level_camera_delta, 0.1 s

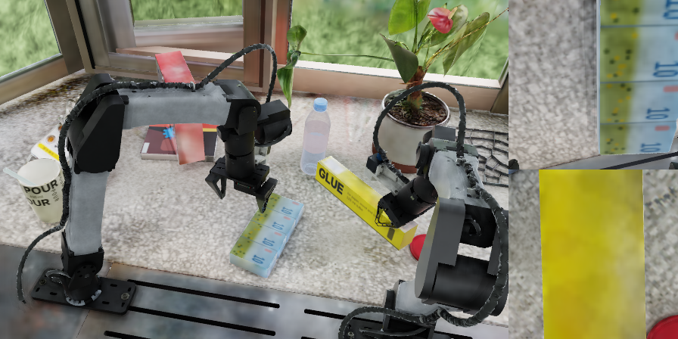R 284 722 627, -26 92 31, 82 4 57, 34. L -14 713 663, 3 100 -5, 89 -5 -45, 93. Camera 833, 1 68 73, 100 -2 0

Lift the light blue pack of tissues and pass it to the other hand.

R496486510510500503487 L548538493503499505500
